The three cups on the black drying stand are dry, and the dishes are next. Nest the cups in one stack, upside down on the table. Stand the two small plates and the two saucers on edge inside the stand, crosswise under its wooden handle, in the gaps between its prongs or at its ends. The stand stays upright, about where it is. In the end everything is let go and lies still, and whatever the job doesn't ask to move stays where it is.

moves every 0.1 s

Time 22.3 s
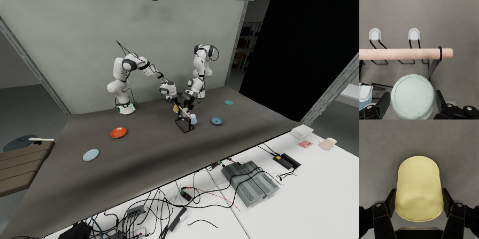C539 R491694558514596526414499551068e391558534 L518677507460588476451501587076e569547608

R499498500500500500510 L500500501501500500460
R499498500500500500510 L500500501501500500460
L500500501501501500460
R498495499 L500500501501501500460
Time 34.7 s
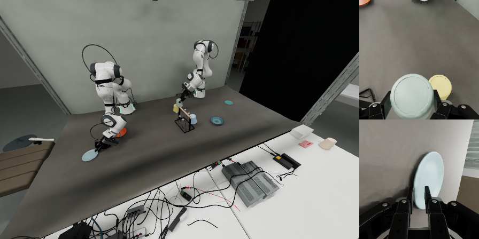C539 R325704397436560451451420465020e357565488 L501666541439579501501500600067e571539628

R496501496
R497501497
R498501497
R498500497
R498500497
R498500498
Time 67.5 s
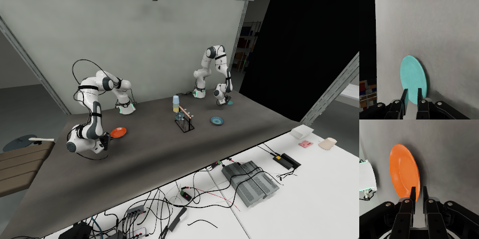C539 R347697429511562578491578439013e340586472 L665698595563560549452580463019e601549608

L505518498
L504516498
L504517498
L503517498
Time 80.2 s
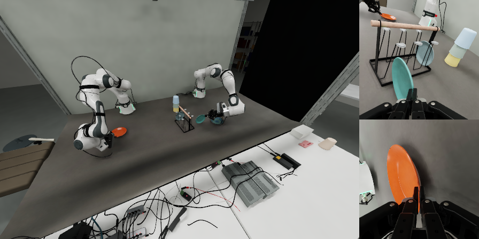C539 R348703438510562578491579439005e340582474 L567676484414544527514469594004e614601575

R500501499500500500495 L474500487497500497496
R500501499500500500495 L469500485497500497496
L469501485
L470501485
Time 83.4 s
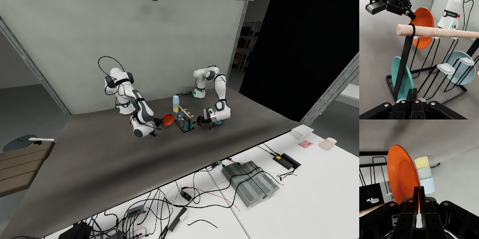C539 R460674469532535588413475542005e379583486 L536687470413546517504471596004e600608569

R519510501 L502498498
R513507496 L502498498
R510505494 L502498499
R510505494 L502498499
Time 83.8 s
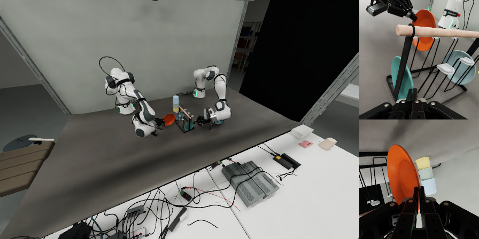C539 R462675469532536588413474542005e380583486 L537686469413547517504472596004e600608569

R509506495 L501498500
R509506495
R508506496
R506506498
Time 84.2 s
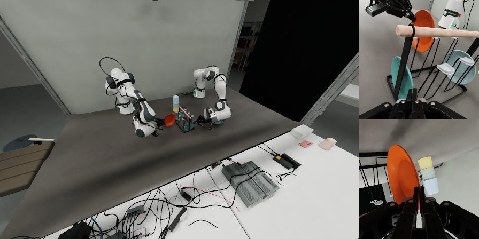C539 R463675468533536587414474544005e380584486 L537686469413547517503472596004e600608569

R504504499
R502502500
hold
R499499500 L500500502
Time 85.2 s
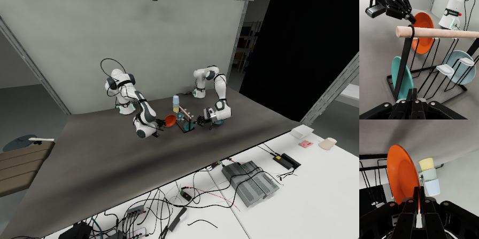C539 R465677468533536587414474544005e381586485 L537686469413547516503472596004e600608569

R498498502 L499500503
R498498502 L499500502
R498498502
R498498502
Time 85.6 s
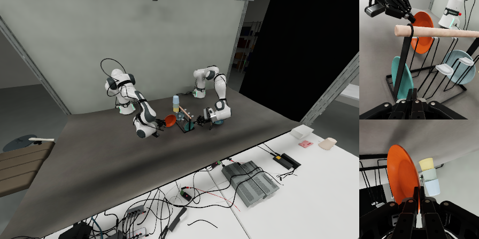C539 R465677468533536587414474544005e381586486 L537686469414548517503472596004e600607569

R498498502
R498498502
R498498502
R498499502
R499499502
R499500501
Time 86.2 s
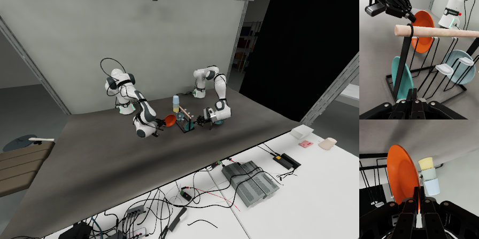C539 R464676468533536587414474544005e381585486 L537686469414548517503472596004e600607569

hold
hold
hold
hold
R503500500 L500499501500500501514
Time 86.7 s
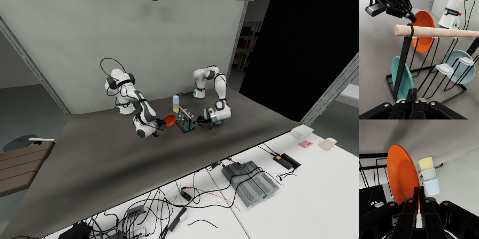C539 R464676468533536587414474544005e381585486 L537686469414548516503472596004e600607569

R505500501 L500499501500500501509
R512500504499500501495 L500499501500500501509
R519500506498501502495
R525500508498501503495 L502497500
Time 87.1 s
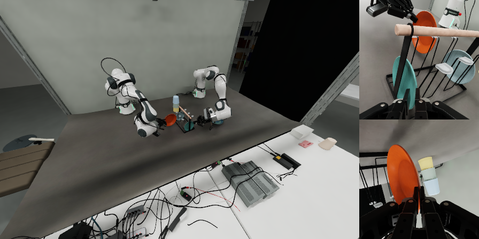C539 R466676470532536587414474543005e382585487 L537686469414548516503472596013e601607569

R530501509497502503495 L504496499
R529502508498502503495 L514491498
R528502506 L523486496
R526502504 L540480496
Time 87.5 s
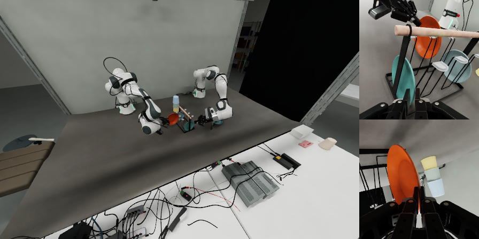C539 R473676474531538587414472543005e385585489 L541684470413547517503471596013e603607570

R526502501 L554477497500499500500
R528502500 L568482506507492497500
R530503501 L576490515513486494500
R533505505 L581499529522478491500
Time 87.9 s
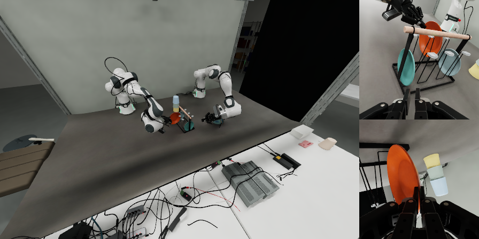C539 R478675477532539586415472544005e386585490 L561679470412547512495465594013e611602573

R536507508500503500495 L580504541528472490500
R540510512500505500495 L579507547532466490500
R542512515500506500495 L578509551534463490500
R541513515500505500495 L578509552534462492500
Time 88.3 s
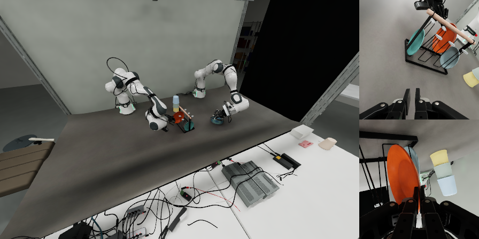C539 R487675482534540585416473547005e389585492 L586682482414551500465440572013e621587583

R538513515501504500495 L577508551533461493500
R533514513501504500495 L577507547532461495500
R529515509501503500495 L576507544532460497500
R523513504501503500495 L576507542531460499500
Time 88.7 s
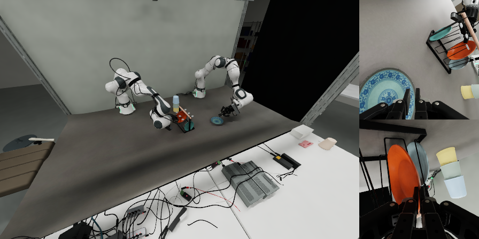C539 R494678488536540585416473548005e392586494 L611685498418556486443424530013e625575594

R518512500 L576507539530459500500
R514509496 L564512531526463501500
R512507494 L552517524522467501500
R512506494 L526524510515477500500
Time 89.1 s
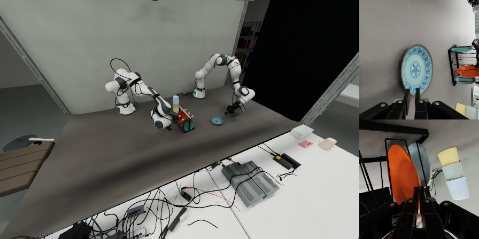C539 R495679489536540584417473548005e392587495 L631689510424559473441420488013e628570601

R512505494 L507530498510484500500
R512505494 L495527490506491499500
R512505494 L492524485503495499500
R511505494 L495516484501497498500
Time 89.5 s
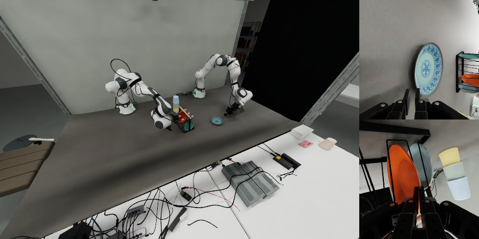C539 R496680489536540584417472549005e393588495 L630696512426560471444420478013e629571601

R509503495 L499510484501498498500
R506501495 L502505485500498498500
R503498496 L504503486500498498500
R500497497 L504503486500498498500
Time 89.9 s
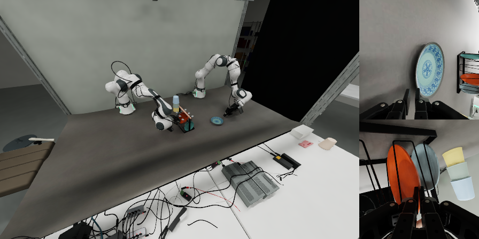C539 R498681488537539584418472549005e393591494 L630697512426560471444420477013e628571600

R499497498 L504503486500498498500
R499497499 L503502487
R498498500 L503502489
R498498500 L503502493
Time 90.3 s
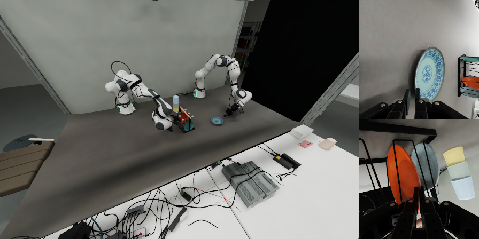C539 R498681487538539584418473550005e393591493 L630697509427562470443421476013e628572599

R498498501 L503503497
R498498501 L503503500
R498498501 L502502501
R498498501
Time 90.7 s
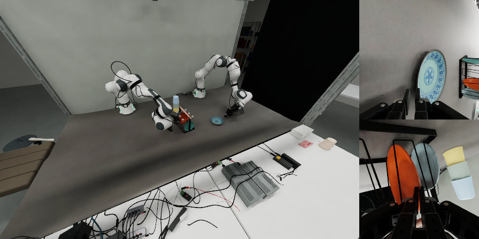C539 R498681487538539584418473550005e393591493 L631698508428562470443421476013e628573598

R498499501 L500498501
R498499501 L499497501
R498499501 L498497501
R498499501 L498498501
R498499501 L498498501
R498500501 L499498502
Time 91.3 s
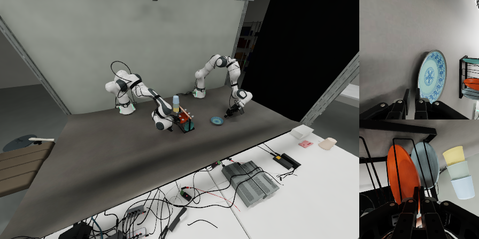C539 R498680487538539584418473550005e393591493 L631699508428562470443422476013e628573598

R497501501 L499498502
R497501501 L499498502
R497501501 L500498502
R497502501 L500498501
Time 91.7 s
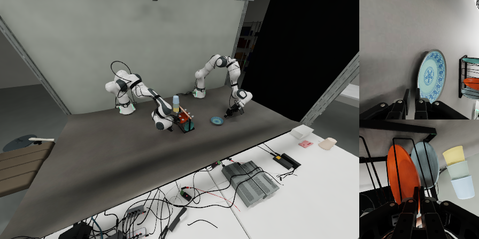C539 R498680487538539584418473550005e393591493 L630698508427562470443421476013e628573598

R498502501 L500498501
R498501501
R498501501
R499501502
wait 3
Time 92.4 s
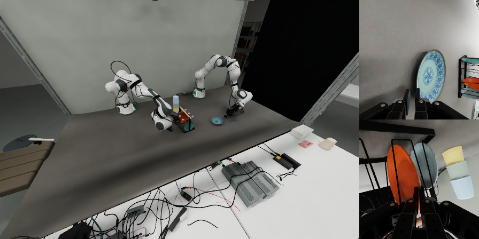C539 R498680487538539584418472550005e393590493 L631698508427562470443421476013e628573598

hold
hold
R500501500500500500514 L499501501500500500510
R500500500500500500512 L498502501500500500510
R500501500500500500512 L495503500500500500509
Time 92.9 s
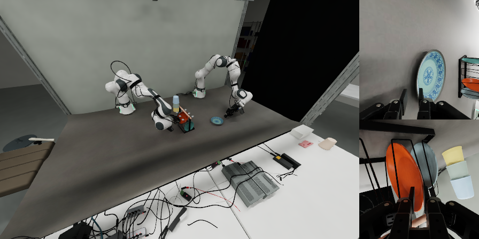C539 R498680487538539584418472550017e393590493 L631698508427562470443421476023e628573598

L493505499
R499500498 L490507497
R498499495 L488509495
R494495487 L485511493
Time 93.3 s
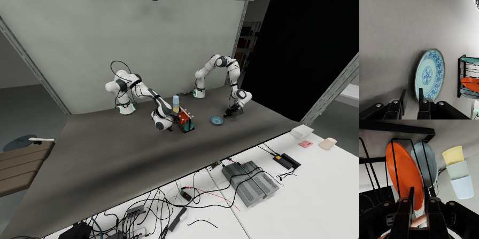C539 R498680487538539584418472550017e393590493 L628698508427561470444421476023e628573598

R490492479 L484513492
R480486466 L483514491
R473482455 L483515490
R463474450 L486514490
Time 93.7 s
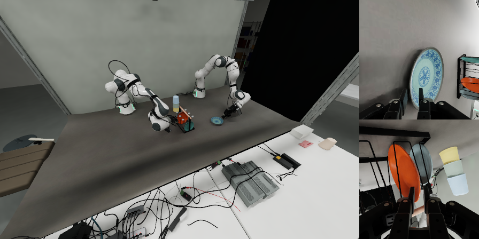C539 R492676479538539584418472550017e390589491 L623700507426561471444421476023e626573597

R457468448 L489513491
R455464456 L494512493
R456461465 L498510494
R467468477 L499509495
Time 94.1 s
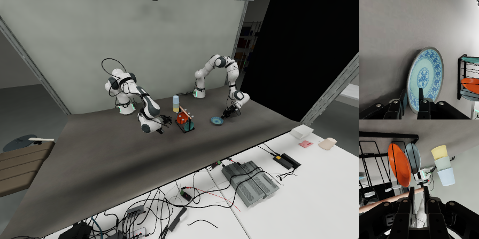C539 R478665465539538584418473550017e383585487 L622701506426561471444421476023e626573596

R476477487 L500509495
R487489496 L500509495
R493498501 L500509495
R497503503 L499508496
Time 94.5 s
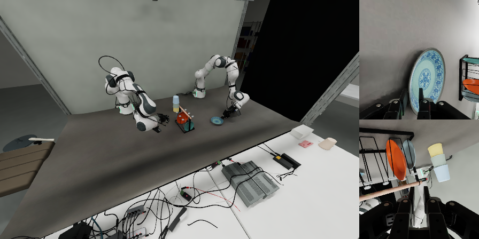C539 R474660463539538584418473550017e380581487 L622702505427562470443421476023e626573596

R498505502 L499505497
R498504501 L500502498
R499503501
R499502500 L502498499
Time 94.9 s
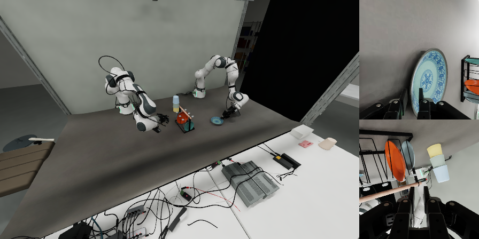C539 R473661463538538584418472550017e380581487 L621703505427562470443422476023e626574595

L502498499
L502498499
L502498499
L501498499
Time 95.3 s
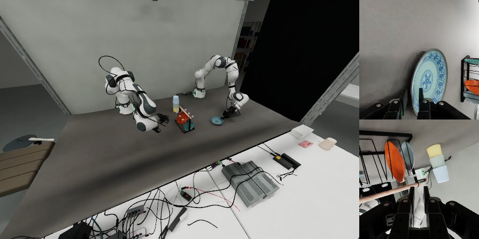C539 R473661463538539584418472550017e380581487 L621703505427562470443421476023e626574595

L501498499
hold
hold
hold
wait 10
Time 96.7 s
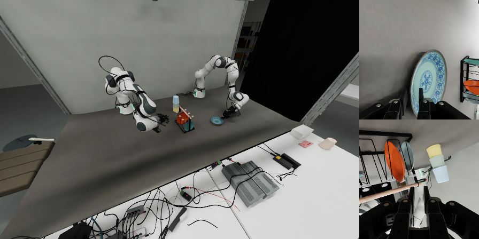C539 R473661463538539584418472550017e380581487 L621703505427562470443421476023e626574595

L500500501500500500477
L500500501500500500477
L500500501500500500478
L500500501500500500494
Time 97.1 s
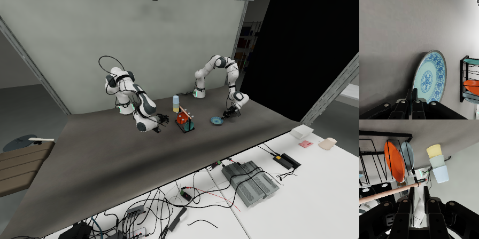C539 R473661463538539584418472550017e380582487 L621703505427562470443421476005e626574595

L500500501500500500495
L500500501500500500495
L500500501500500500495
hold
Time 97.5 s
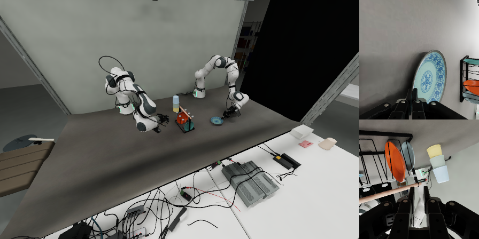C539 R473661463538539584418472550017e380582487 L621703505427561470443421476005e626574596

L500496501
L500492501
L500480501
L499467501
L495457501505499502495
L490451502510497503495
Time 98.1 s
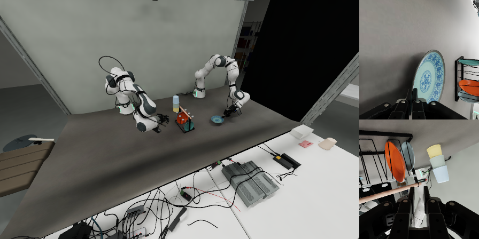C539 R473661463538539584418472550017e380582487 L621696503426560469445420476005e625571597

L479457505520495507495
L470466507528494510495
L462477508536493512495
L459485505541493512495
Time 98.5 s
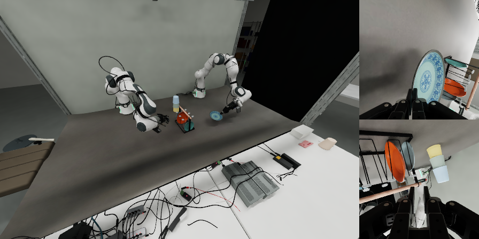C539 R473661463538539584418472549017e380582487 L613684504420556478459423452005e621567598

L460489503544493511495
L462491500545493510495
L464493498546493508495
L465495498546494507495
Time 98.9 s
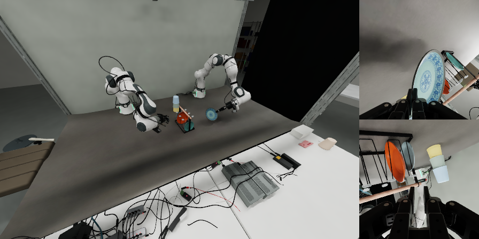C539 R473661463538539584418472549017e380582487 L600678505414551495473447419005e618569593

L466496498547495505495
L466496498547496503495
L466496497547498501495
L466496496547499499495
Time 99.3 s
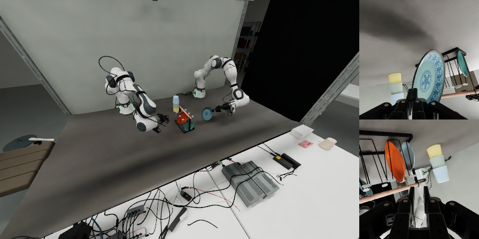C539 R473661463538539584418472549017e380582487 L588674505410542512481488403005e615575587

L463500493541500498495
L460505490535500497495
L459511487524501496495
L458513484516501497495
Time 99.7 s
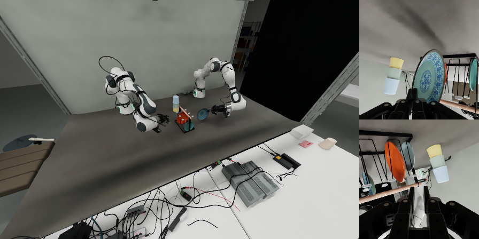C539 R473661463538539584418472549017e380582487 L575674503410536524482519404005e612582581

L466511485509501498495
L474508486505500498495
L485505488503499499495
L493503489502498499495
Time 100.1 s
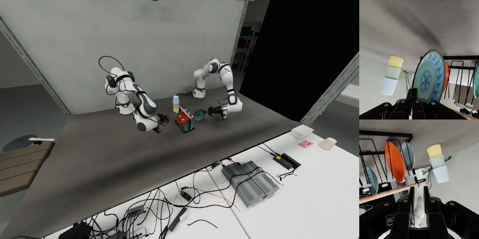C539 R473661463538539584418472549017e380582487 L568676501411536528480524405005e609585578

L497502490502498499495
L497502490502498499495
L497503491502498499495
L496503492
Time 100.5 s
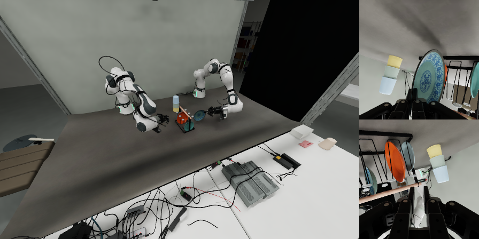C539 R473661463538539584418472549017e380582487 L568675500411536527481525405005e609585578

L496503495
L496503497
L498501498
hold
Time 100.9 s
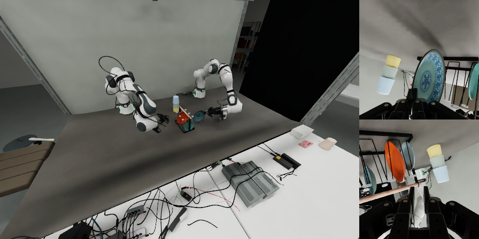C539 R473661463538539584418472549017e380582487 L567676499411536527481526405005e608587577

hold
hold
hold
L501500502
L501500502
L501500502
L501500502
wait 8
L497499500
L495499499
L488499495501499499495
L481499492
L475499489
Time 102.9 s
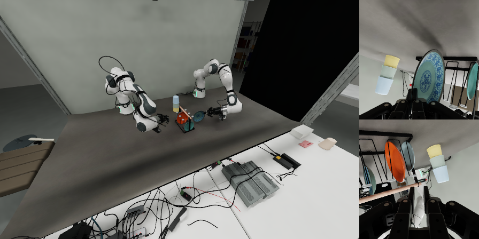C539 R473661463538539584418472549017e380582487 L565676498411536527482526405005e607587577

L471499487502499499495
L472499486
L476499485
L480500483
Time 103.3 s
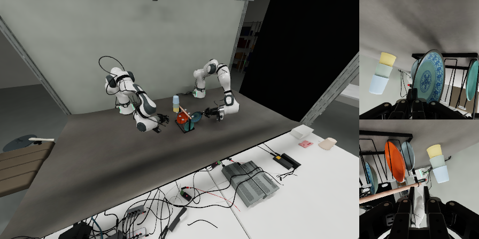C539 R473661463538539584418472549017e380582487 L558676495411537527483527405005e604587576

L483500481
L483500479
L481502477
L475503477500497500495
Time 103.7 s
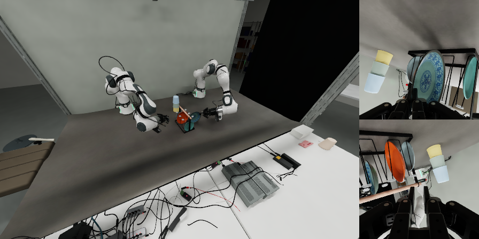C539 R473661463538539584418472549017e380582487 L553675492411537526483527405005e602587575

L470505477500496501495
L464506479500493501495
L461506481500492501495
L461507483500492501495
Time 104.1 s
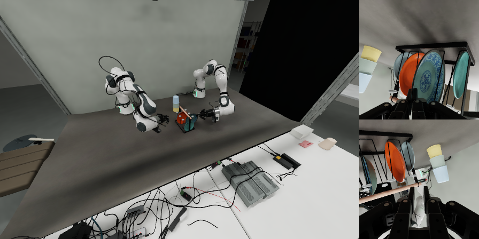C539 R473661463538539584418472549017e380582487 L544677486409537520489527404005e599588573

L463507486501494500495
L469506488501496500495
L474506489
L482506491
